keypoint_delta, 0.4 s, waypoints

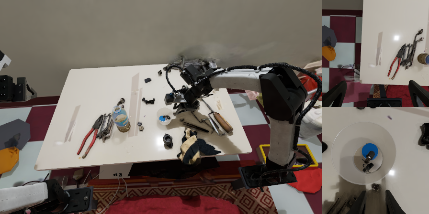R 76 651 416, -53 84 -13, -26 -1 97, 28. L -442 385 299, -5 89 45, 99 -1 12, 94. Camera 691, 0 83 56, 100 0 0

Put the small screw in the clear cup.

R498526498493496502498498512 L500500500
